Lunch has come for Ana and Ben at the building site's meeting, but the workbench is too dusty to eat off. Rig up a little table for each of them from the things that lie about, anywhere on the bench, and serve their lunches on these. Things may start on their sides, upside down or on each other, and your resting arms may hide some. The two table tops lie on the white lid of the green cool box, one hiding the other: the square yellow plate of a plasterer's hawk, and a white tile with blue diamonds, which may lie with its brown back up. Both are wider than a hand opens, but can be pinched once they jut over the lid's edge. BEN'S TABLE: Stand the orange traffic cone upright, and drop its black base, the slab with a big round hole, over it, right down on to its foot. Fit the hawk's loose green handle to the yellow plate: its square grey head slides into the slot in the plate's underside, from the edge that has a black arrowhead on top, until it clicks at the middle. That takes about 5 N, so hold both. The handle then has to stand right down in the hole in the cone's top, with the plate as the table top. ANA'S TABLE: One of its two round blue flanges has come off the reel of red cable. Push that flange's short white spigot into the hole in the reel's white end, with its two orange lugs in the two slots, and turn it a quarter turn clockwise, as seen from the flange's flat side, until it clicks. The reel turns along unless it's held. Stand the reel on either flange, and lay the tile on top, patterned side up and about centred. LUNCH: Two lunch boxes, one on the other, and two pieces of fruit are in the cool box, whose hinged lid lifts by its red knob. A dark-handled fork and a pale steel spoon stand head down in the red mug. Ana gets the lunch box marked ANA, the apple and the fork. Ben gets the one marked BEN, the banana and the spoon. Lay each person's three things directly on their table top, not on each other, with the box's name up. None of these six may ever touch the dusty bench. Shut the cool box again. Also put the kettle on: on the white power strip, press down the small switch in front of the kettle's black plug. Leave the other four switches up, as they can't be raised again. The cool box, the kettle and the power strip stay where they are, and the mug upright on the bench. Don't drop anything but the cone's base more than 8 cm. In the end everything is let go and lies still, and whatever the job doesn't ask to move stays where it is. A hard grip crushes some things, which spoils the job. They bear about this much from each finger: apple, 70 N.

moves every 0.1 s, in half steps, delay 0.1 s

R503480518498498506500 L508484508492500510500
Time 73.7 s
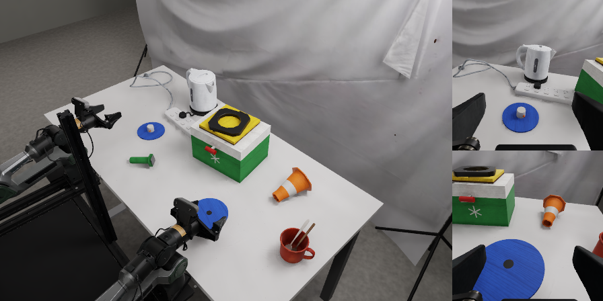C542 R485718423557530576580498440100 L388707535563512576577489437100

R505460534496494512500 L514466516483502518500
R518438557498494516500 L531448531477502527500
R532422569500496514500 L543442543473504531500
R544432573502500512500 L552452552473504531500
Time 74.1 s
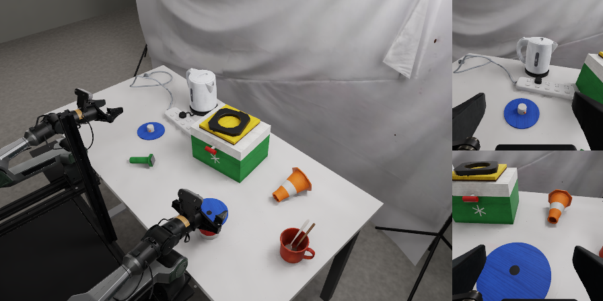C542 R487714430552540576581504442100 L391701540561529573578492438100

R552444574502502510500 L558464554475506531500
R546458561502504508500 L549476545479504525500
R552468560502506506468 L551486548479504521460
R560478562500506506468 L556494554479504521460
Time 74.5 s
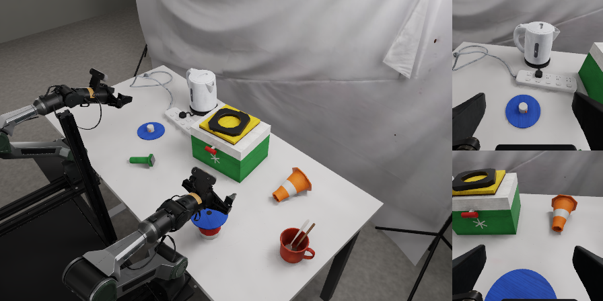C542 R494708440550545574580510440087 L400696548557548567577497437086

R564482562500508506481 L558496554479506521460
R566490558498510504500 L560506554479506521460
R568500554498510504500 L562516554479506521460
R570508552496512504500 L564524556479506521464
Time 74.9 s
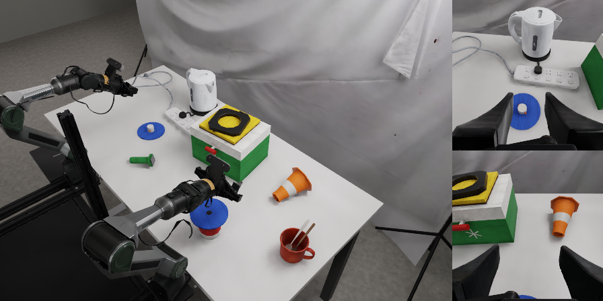C542 R503709449550550570576512437068 L409696557552562559576499434020

R555502538498508502500 L547518539486504514480
R555512536498510502500 L547526535486504514500
R559516536498512502500 L553530538486506514500
R567524540494514502500 L561540544481506517500
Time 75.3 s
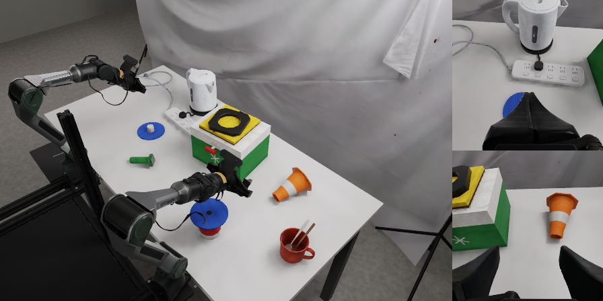C542 R511714455551556566573513433068 L417702565546573551574500433000

R553516532496510500500 L547532531486506514500
R553520528494512500500 L545536527486506512500
R557530528492514500500 L547544529486506512500
R563540530490514502500 L555552536484506514500
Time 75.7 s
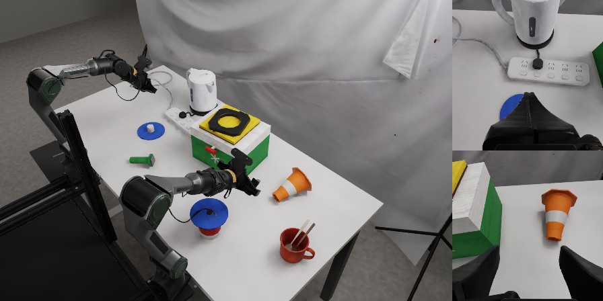C542 R519720460552560561569512429068 L424709571541580544572501431000

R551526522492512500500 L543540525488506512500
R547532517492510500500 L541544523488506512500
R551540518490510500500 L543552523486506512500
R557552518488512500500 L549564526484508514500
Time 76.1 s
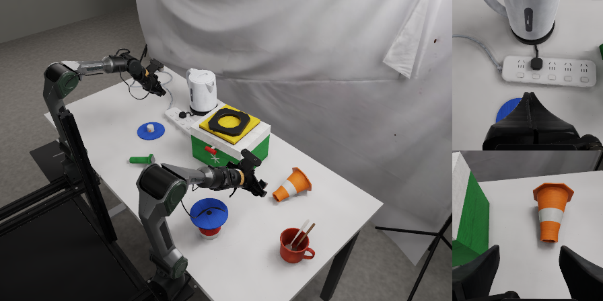C542 R525728463554565554564510424068 L431717576535586536571501429000

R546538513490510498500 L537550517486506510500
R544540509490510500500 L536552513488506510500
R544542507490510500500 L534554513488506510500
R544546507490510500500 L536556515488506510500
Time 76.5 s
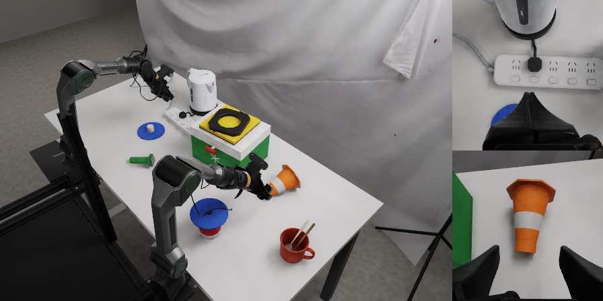C542 R531737465555569547560507420068 L436727580530591529568501427000

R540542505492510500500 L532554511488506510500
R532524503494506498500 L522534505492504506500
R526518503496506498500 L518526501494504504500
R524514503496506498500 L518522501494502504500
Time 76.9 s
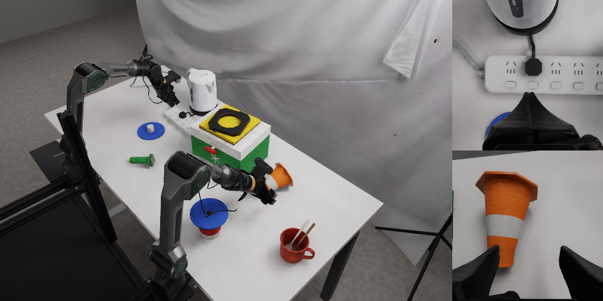C542 R535744465555572542556505418068 L439735582526594523567500426000

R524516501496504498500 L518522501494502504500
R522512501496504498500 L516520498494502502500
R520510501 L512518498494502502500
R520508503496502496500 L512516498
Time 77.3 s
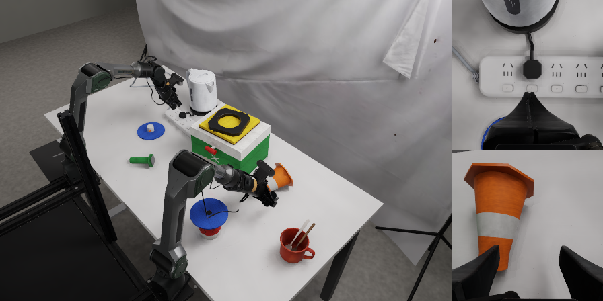C542 R536747465555574539555503416068 L441739582524595521566500425000

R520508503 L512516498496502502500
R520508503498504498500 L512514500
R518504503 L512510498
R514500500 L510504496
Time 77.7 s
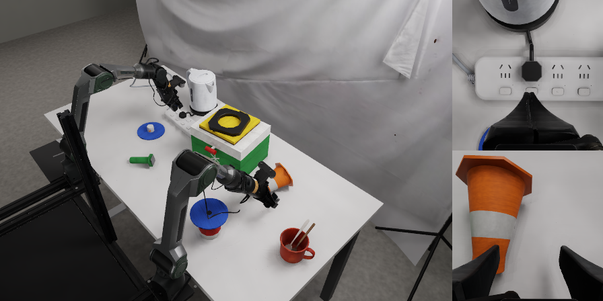C542 R537750465555574537554502416068 L441741583523595519566499425000

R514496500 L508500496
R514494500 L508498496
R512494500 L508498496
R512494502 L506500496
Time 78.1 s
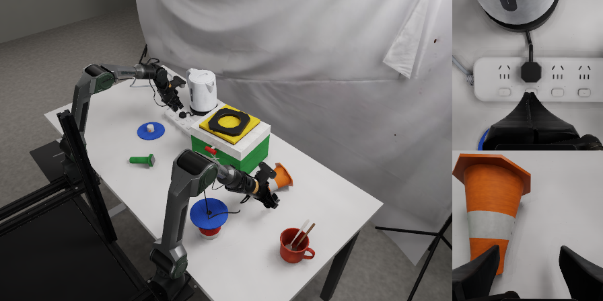C542 R538750465556574537553502415068 L442741583523595519566499425000

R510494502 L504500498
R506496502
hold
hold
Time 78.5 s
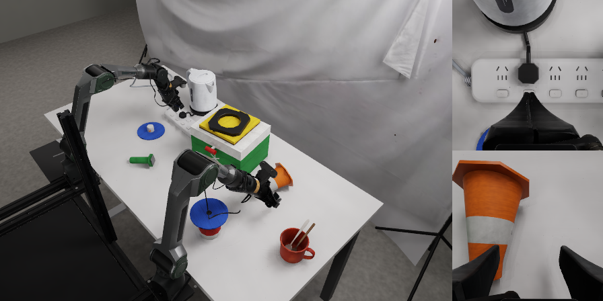C542 R539749465557574537553501415068 L443741583523595519566499425000

hold
R480484503504500500500 L502522500
R460470507508500500500 L504542502
R440472514510500502500 L504550502
R429484520510500504500 L502548502
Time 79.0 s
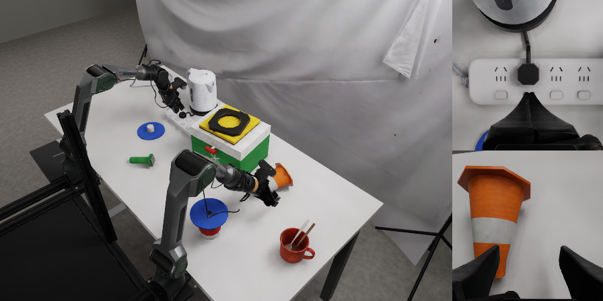C542 R536746467557572539553504415068 L443746583523596518566499425000

R431498518510500506500 L502538500
R448500512508502506500 L502526502
R464508509504502506500 L502518502
R474514509 L500516500
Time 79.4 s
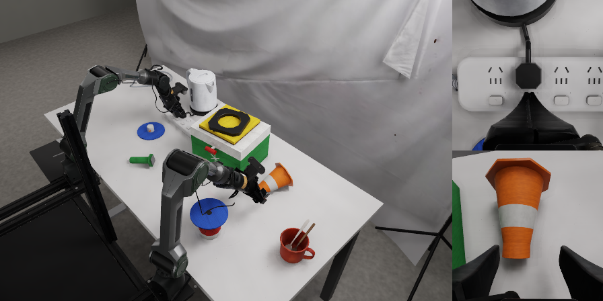C542 R528746470556572541552508415068 L443750583523596518566499425000

R478518509 L500514500
R480522507 L500514500
R480522507 L500514500
R482518503500500502500 L500512500
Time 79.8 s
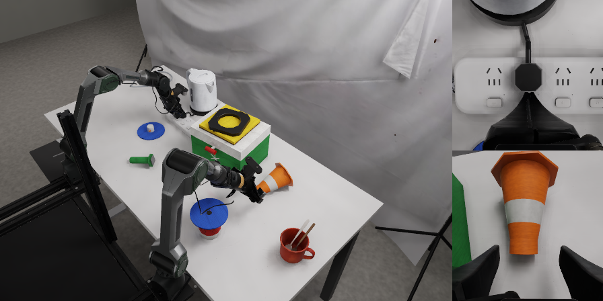C542 R526747471556572541551509415068 L443751583523596518566499425000

R486514502 L500516500
R488510498 L500518500
R490510498 L500520500
R488508498 L500514500
